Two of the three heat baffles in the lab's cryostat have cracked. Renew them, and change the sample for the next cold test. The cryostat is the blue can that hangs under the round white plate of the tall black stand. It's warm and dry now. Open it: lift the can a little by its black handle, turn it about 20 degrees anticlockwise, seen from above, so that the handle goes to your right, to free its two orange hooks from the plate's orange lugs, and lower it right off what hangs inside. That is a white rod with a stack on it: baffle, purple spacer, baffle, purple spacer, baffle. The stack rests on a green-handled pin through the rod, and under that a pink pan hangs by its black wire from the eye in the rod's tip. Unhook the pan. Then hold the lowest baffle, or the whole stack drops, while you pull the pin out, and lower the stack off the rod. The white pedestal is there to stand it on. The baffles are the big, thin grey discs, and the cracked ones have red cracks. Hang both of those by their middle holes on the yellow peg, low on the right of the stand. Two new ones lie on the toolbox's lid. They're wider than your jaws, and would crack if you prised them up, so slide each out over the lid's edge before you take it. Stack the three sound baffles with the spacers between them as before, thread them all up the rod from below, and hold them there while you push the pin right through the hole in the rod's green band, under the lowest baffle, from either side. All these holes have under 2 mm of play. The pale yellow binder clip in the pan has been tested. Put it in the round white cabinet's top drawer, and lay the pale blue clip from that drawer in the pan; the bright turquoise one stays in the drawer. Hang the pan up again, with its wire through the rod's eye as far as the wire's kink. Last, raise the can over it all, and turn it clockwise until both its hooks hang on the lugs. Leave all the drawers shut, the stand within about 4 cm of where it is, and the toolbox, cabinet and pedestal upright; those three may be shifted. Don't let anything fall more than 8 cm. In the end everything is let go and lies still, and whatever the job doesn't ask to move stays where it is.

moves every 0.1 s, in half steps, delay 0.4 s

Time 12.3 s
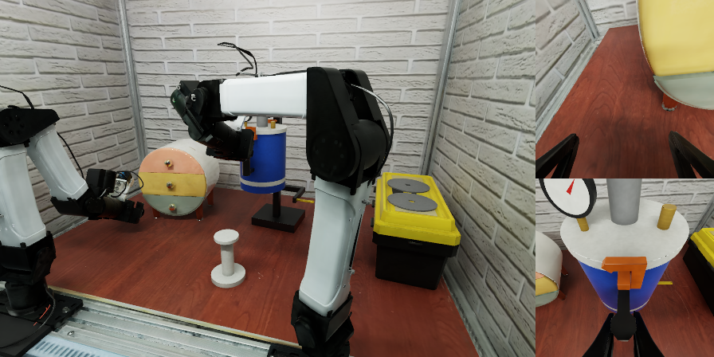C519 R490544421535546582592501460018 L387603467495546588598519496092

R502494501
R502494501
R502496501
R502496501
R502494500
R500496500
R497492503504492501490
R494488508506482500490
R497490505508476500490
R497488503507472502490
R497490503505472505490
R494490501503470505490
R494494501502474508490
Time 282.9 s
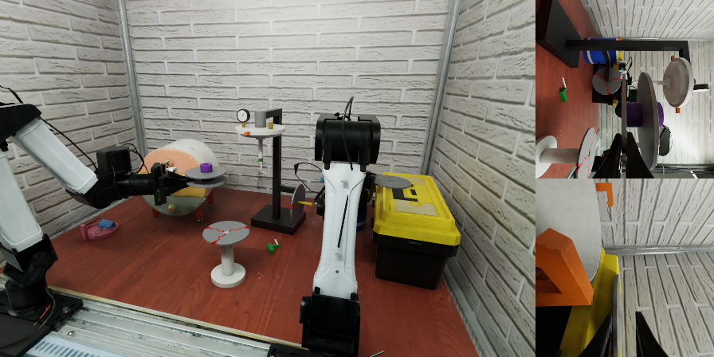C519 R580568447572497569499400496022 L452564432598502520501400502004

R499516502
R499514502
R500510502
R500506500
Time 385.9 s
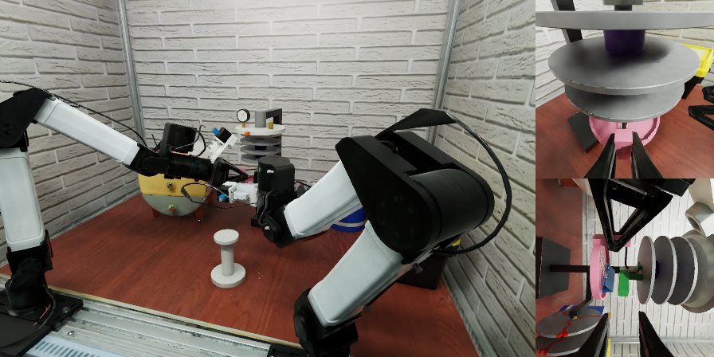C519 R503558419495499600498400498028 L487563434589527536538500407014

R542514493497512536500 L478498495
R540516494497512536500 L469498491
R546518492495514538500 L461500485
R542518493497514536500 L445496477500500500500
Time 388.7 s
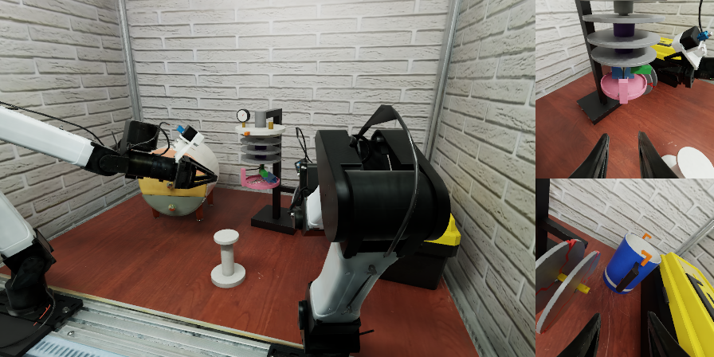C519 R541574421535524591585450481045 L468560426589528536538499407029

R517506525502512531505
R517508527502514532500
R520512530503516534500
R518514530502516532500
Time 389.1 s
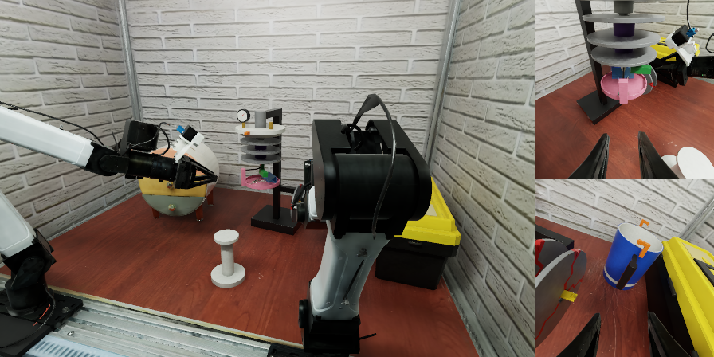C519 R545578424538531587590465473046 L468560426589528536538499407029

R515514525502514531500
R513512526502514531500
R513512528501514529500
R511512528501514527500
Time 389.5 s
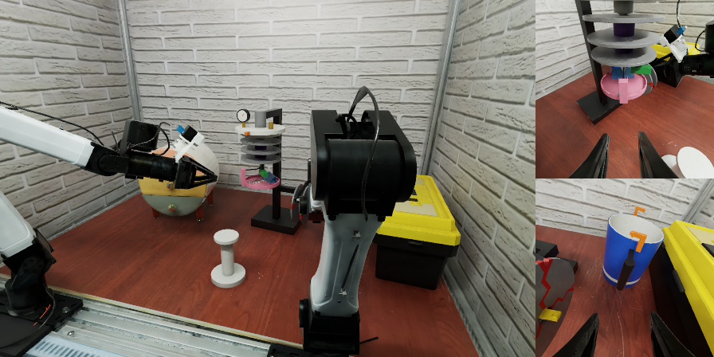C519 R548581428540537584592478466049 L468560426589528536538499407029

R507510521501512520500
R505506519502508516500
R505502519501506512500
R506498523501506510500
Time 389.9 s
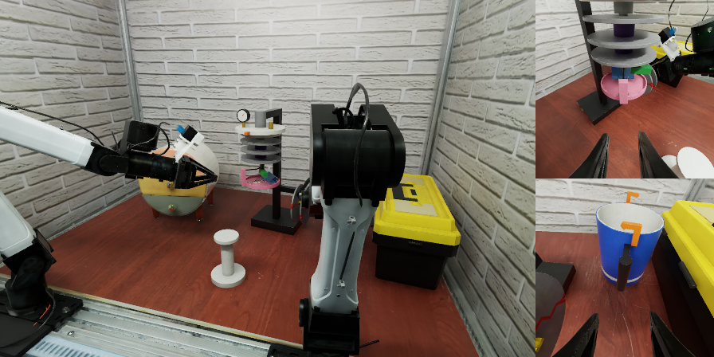C519 R551584431540543581591490460049 L468560426589528536538499407029

R506498525502506508500
R506498525502506508500
R507500519501504506500
R503494514
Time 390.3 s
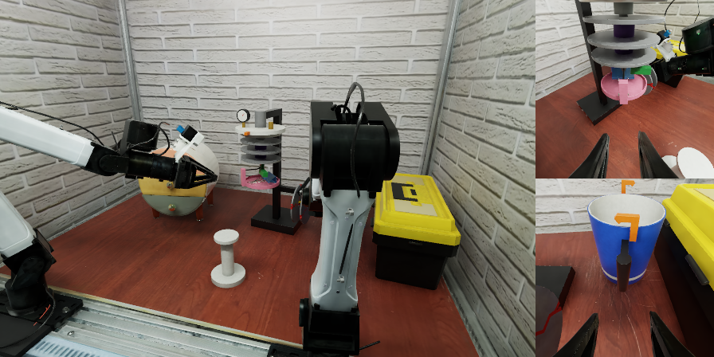C519 R551586433540547579590497456049 L468560426589528536538499407029

R502492510
R502492510
R502490510
R502490510
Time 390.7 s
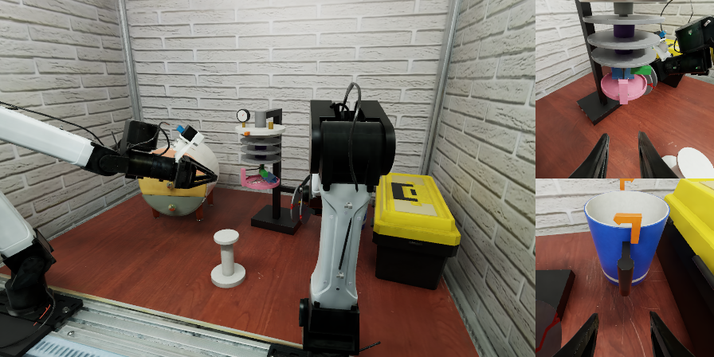C519 R551587436540548578589499454049 L468560426589528536538499407029

R502492508
hold
hold
hold
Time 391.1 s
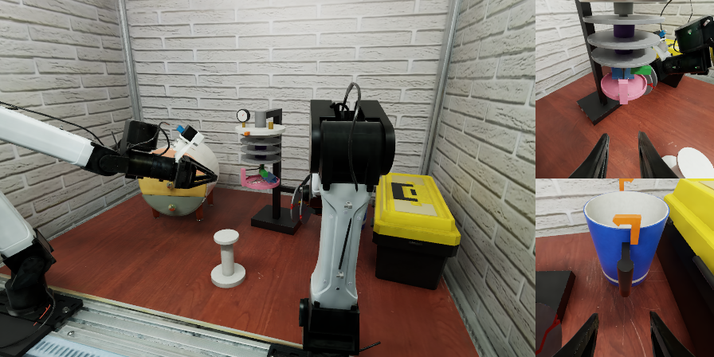C519 R551587436540548578589500454049 L468560426589528536538499407029

hold
hold
hold
R508500515500500500492
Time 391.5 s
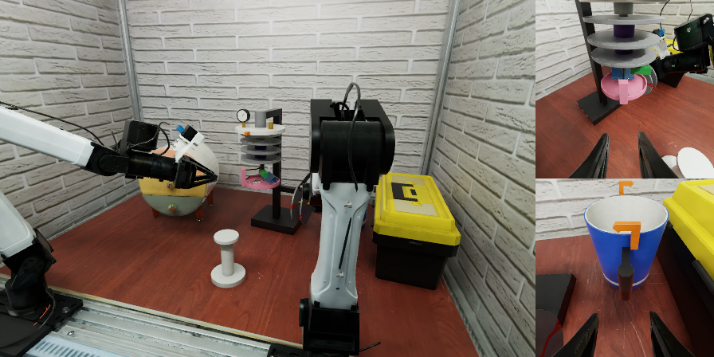C519 R552586437540548578589501454049 L468560426589528536538499407029

R514502531502502500492
R521504540500502500494
R518504539
R514498530
R511496526
R508496523
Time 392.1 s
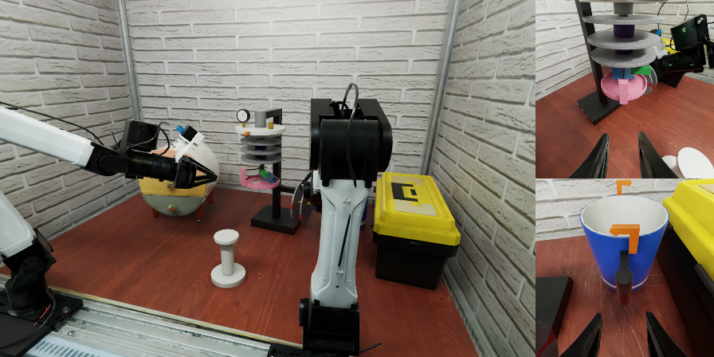C519 R553587439541549577588500453042 L468560426589528536538499407029

R508494523
R507492521503500497492
R507492521503500497492
R509494520
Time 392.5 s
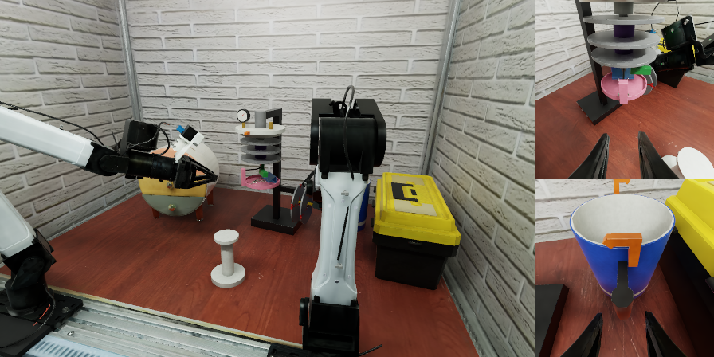C519 R556588444541550576588501452041 L468560426589528536538499407029

R508496516
R507496511
R501496506
R499496504
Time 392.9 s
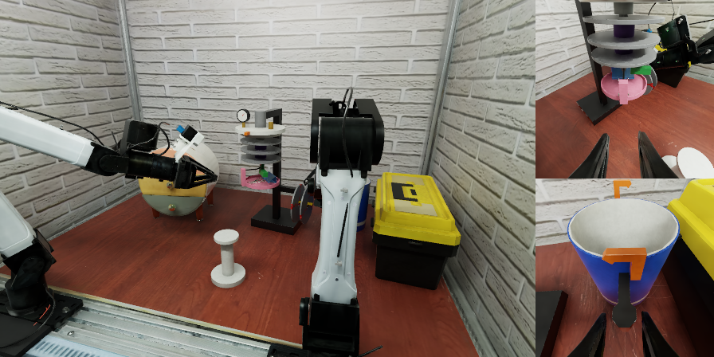C519 R557588447542549576587501452034 L468560426589528536538499407029

R499496504
R499496504
R499496504
R499496504
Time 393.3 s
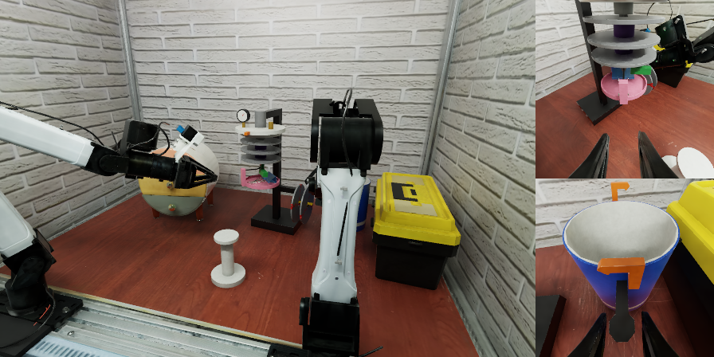C519 R558588448542549576587501451034 L468560426589528536538499407029

R499496502
R499496502
hold
hold
hold
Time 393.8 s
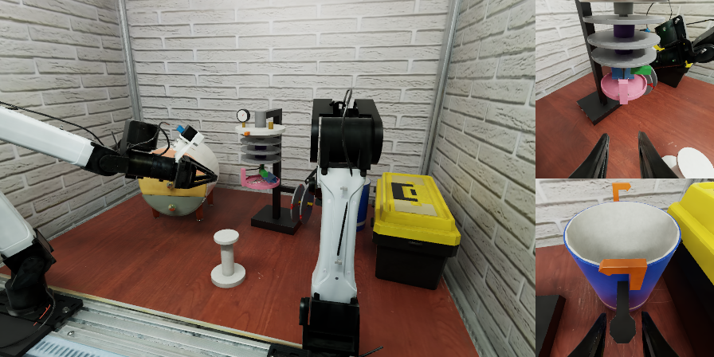C519 R558588448542549576587501451034 L468560426589528536538499407029

R500500500500500500467
R500500500500500500467
R500500500500500500484
R500500500500500500483
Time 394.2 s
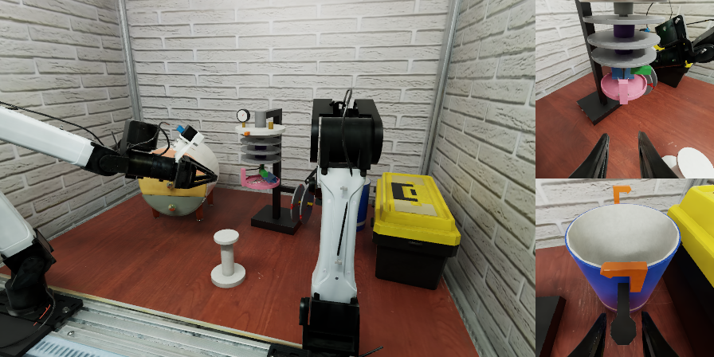C519 R558587449542548577588501452034 L468560426589528536538499407029

R502500500500500500483
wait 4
R499490496498500500490
R498480492494500501490
R493468487498494500490
R489458480500490500490
R486460462502490500490
R485462450506492499490
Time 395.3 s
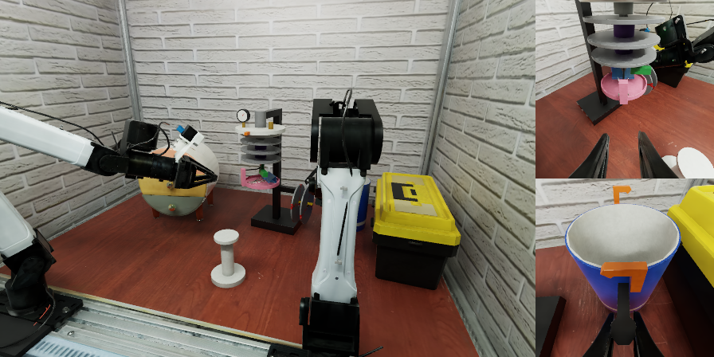C519 R558587449542548577588501452018 L468560426589528536538499407029

R482466447508494498490
R483466449508496498490
R484466453508502498490
R484468453510508498490
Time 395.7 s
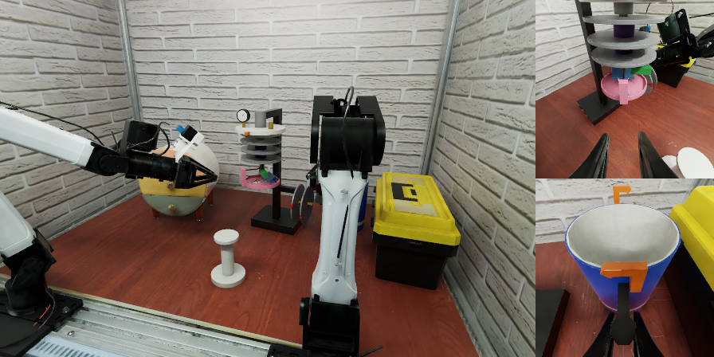C519 R557586447539551576589500455018 L468560426589528536538499407029

R481468451510514498490
R481468451510518498490
R483466449512524497490
R488466445512530497490
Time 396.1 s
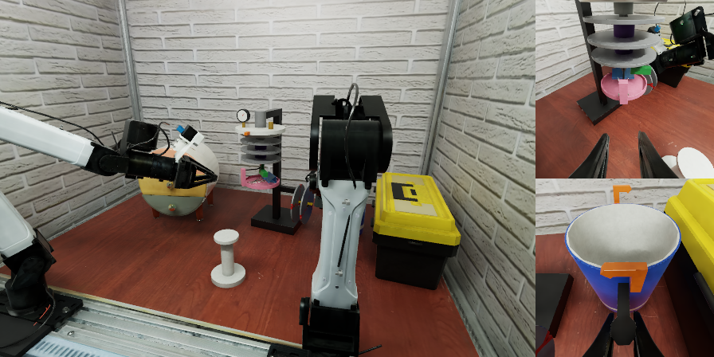C519 R555585439536553577590500457018 L468560426589528536538499407029

R490464447514534497490
R491464449514538497490
R493464450516540496490
R495464450516540496490
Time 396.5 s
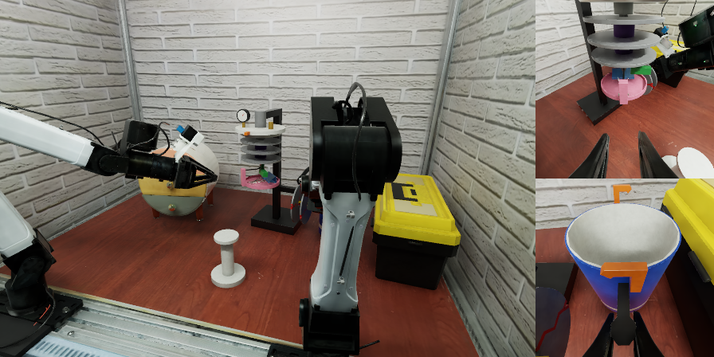C519 R549585432539554575589498455018 L468560426589528536538499407029

R499464449517542496490
R505464447517542496490
R506466443517544494490
R506466436515544494490
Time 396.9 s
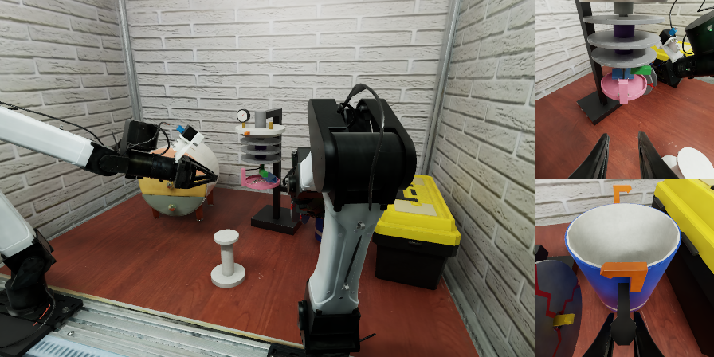C519 R543585426546555570585497447018 L468560426589528536538499407029

R504464433515540492490
R501462430515536492490
R504462433513530493490
R505462437512526491490
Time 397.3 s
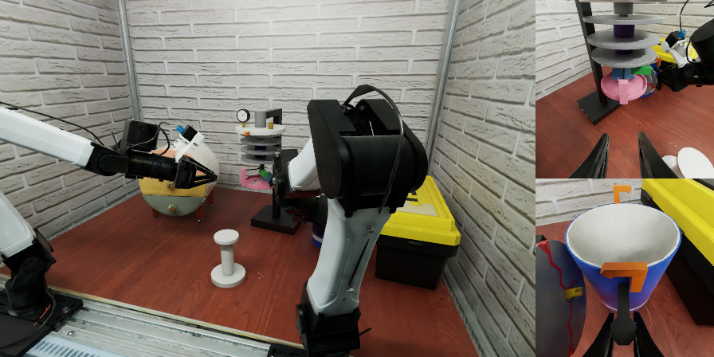C519 R538585420553554565578498438018 L468560426589528536538499407029

R500462436512520491490
R499462430512518491490
R499462430514514490490
R497462433514510490490
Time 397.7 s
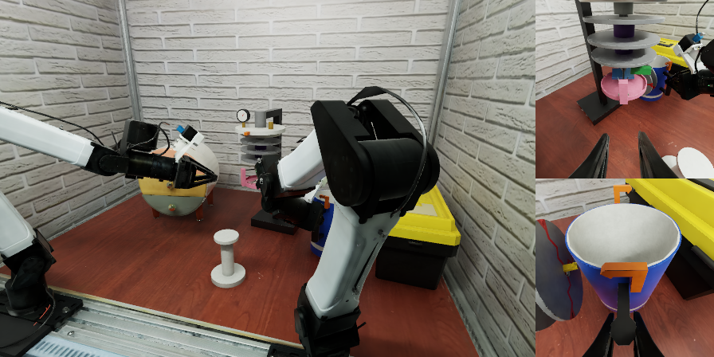C519 R534585411559554560572498431018 L468560426589528536538499407029

R505464437514508488490
R511464439513508486490
R517466438513506484490
R517468436512504482490
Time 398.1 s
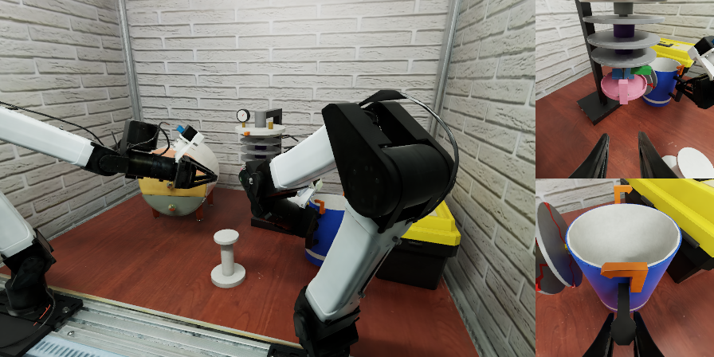C519 R529584403558556559571500430018 L468560426589528536538499407029

R515470438513500480490
R516472442513498480490
R516474448515496480490
R515474455515494480490
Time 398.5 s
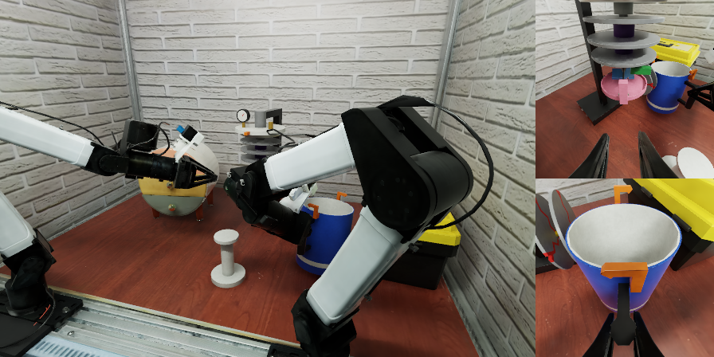C519 R524584396555557561573502432018 L468560426589528536538499407029

R513476462515492480490
R510476466515490480490
R505478472513486480490
R500480475513484480490
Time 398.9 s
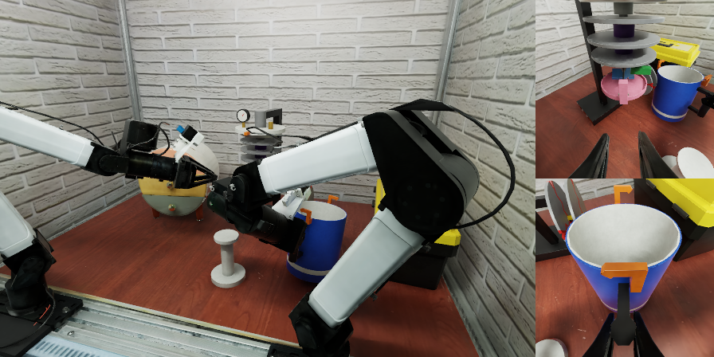C519 R519583389550558565577504437018 L468560426589528536538499407029

R497482482511484479490
R495484487509482479490
R490484494508484483490
R488484501509486487490
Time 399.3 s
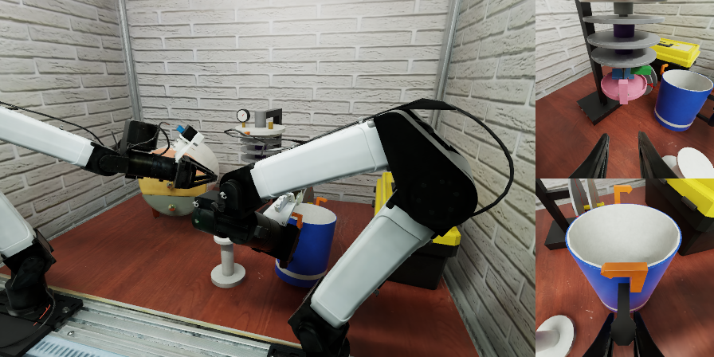C519 R514583384543557570582507444018 L468560426589528536538499407029

R489484505509488487490
R491484506508490490490
R489482507508490492490
R490482509509490494490
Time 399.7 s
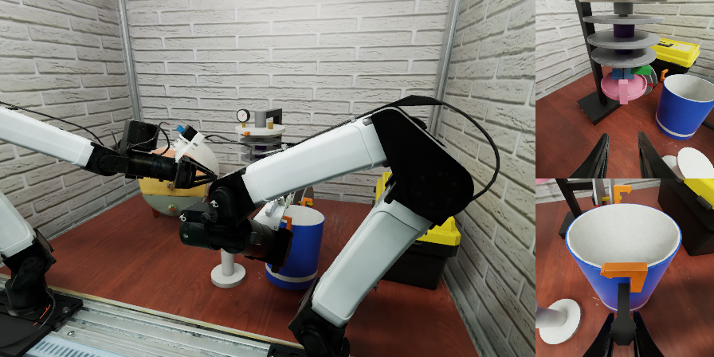C519 R508584381537556574588504453018 L468560426589528536538499407029

R488482509506490492490
R488482509506492492490
R488484509506492492490
R494484508506494492490
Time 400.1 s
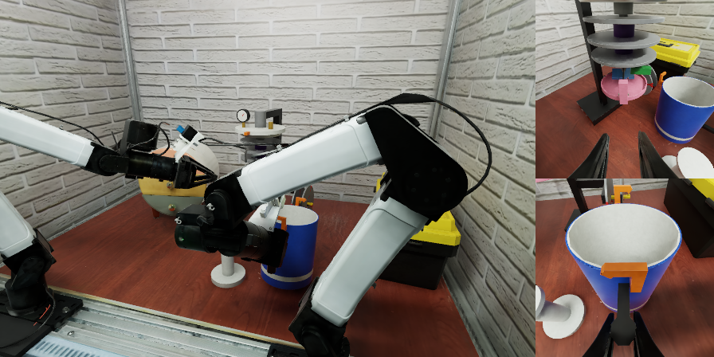C519 R506584381534556575590503457018 L468560426589528536538499407029

R501484504506494492490
R505484503506496492490
R507484502506498492490
R507484502509498494490
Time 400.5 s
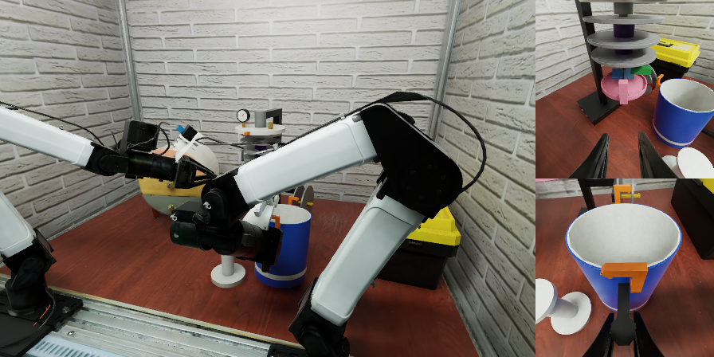C519 R503584382532556576592503460018 L468560426589528536538499407029

R509484502509498494490
R509484502506498492490
R511484503507500494490
R512484505507500494490
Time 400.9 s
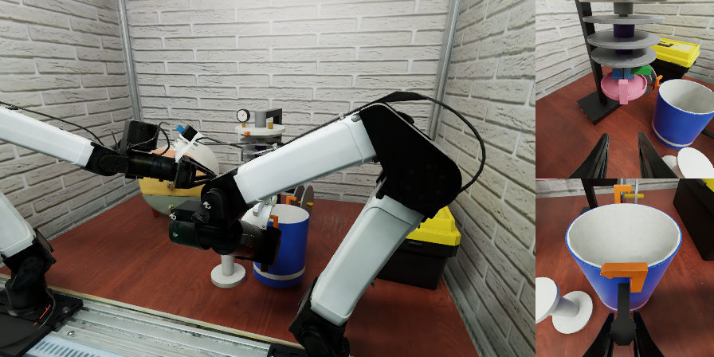C519 R502584382531556577592502461018 L468560426589528536538499407029

R512486505507500494490
R510486506507500494490
R508488506507500496490
R506488507507500496490
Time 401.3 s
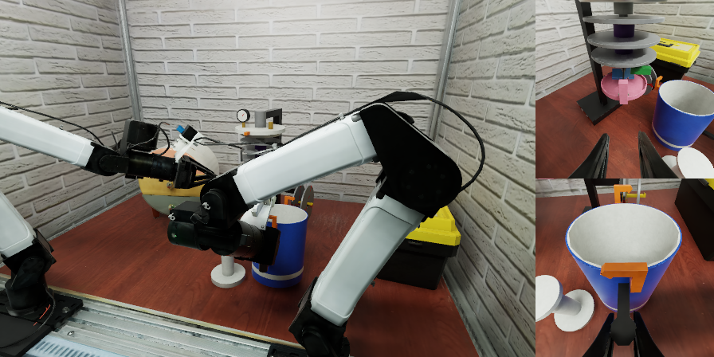C519 R502584382530556577592502462018 L468560426589528536538499407029

R503490505507500496490
R503494503
hold
hold
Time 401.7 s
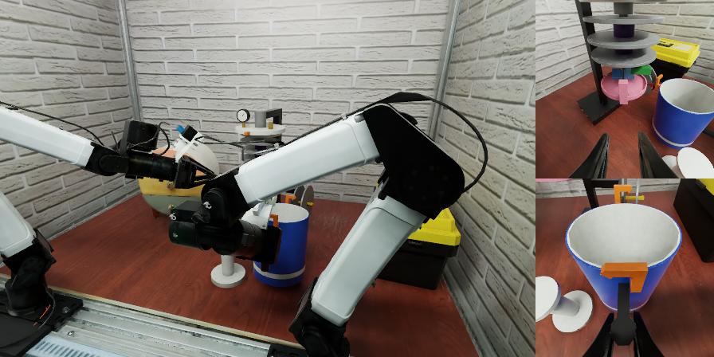C519 R503583382531555577593502462018 L468560426589528536538499407029

hold
hold
hold
hold
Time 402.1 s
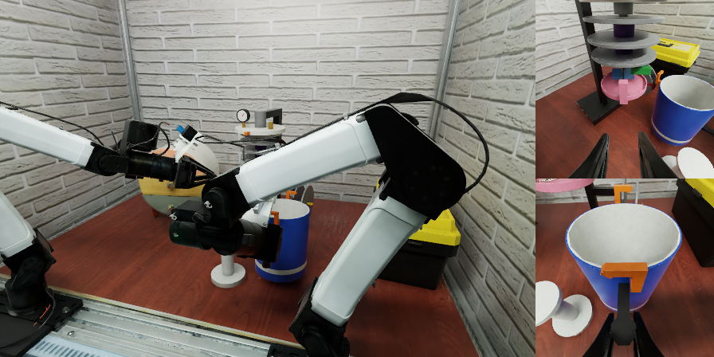C519 R503582383531553579593501462018 L468560426589528536538499407029

hold
hold
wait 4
R485510508500494502490
R469518516504486501490
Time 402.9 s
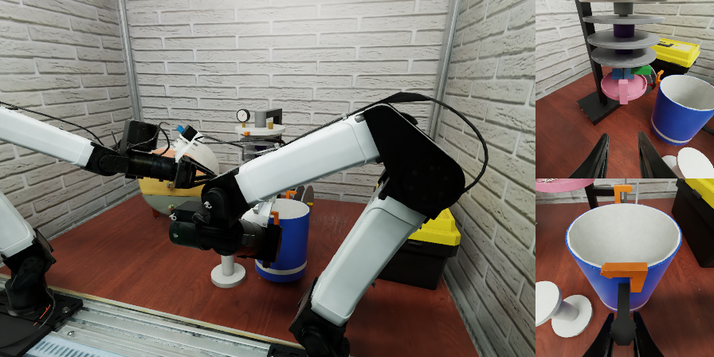C519 R503582383532553579593501462018 L468560426589528536538499407029

R467520523504478499490
R470518526505470495490
R476510529503470497490
R476500529504472501490
R471496532503476505490
R468498535502480508490
